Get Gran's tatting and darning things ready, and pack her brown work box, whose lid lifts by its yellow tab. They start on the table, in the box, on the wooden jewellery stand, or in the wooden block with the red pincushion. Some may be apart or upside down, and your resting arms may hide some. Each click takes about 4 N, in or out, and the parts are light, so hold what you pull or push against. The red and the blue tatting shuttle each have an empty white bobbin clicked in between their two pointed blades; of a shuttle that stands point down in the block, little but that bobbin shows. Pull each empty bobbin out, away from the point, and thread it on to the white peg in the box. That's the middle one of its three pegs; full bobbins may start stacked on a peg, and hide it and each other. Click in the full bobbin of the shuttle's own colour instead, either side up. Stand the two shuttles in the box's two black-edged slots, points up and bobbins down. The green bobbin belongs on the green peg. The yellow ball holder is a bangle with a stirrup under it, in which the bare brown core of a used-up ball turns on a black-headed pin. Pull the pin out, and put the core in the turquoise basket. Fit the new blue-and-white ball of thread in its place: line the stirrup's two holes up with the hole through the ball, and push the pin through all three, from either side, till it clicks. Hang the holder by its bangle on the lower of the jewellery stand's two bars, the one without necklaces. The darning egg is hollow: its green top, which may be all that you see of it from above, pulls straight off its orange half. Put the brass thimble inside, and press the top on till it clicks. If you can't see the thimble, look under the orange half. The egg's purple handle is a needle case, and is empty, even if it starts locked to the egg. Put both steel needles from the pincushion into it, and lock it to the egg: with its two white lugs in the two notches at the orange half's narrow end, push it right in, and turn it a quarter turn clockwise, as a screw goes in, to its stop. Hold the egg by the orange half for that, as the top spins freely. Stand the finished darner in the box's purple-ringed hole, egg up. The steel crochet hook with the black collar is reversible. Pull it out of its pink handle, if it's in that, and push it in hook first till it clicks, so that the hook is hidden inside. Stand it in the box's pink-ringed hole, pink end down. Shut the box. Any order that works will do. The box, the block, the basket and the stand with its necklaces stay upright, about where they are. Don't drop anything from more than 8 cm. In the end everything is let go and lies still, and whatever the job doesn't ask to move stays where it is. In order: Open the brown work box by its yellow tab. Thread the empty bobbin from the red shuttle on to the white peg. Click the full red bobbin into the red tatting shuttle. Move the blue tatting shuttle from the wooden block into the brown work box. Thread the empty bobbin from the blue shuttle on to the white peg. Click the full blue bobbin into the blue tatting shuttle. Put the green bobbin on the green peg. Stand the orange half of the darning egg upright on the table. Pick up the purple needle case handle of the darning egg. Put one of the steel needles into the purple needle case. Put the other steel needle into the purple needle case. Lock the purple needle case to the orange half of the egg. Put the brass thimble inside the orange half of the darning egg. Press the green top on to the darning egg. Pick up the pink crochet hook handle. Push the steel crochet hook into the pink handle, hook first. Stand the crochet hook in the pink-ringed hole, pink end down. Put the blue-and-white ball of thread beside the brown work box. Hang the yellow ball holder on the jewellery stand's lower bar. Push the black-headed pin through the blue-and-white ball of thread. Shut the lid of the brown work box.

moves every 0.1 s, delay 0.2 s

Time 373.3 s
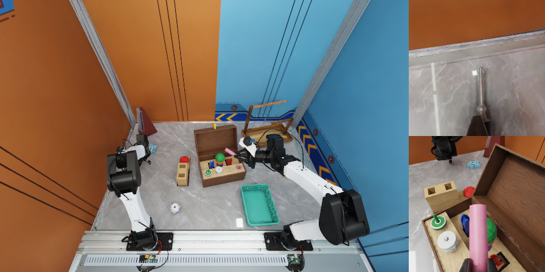C549 R537671367414538533537503593017 L391713381434573518520495598000

R497510496496497502490 L508510496497503496500
R497511495496497501490 L509498496497504496500
R497512495496497501490 L510486496496504496500
R498513496496497501490 L521479496493513495500
